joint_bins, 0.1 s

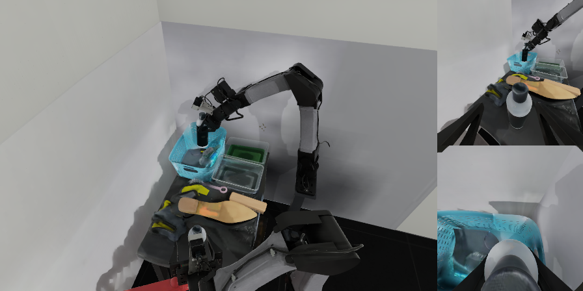R joints -14 102 66 -11 -17 -11, 469 -301 105, 70 13 -70, 10 -99 -9, 47. L joints 29 93 45 -24 84 76, 313 226 147, 50 -86 -11, -86 -50 -6, 85. Camera 156 517 821, 20 -70 -69, -96 -28 0

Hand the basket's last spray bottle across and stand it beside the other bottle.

128 128 128 128 128 128 11 127 126 138 101 127 142 239
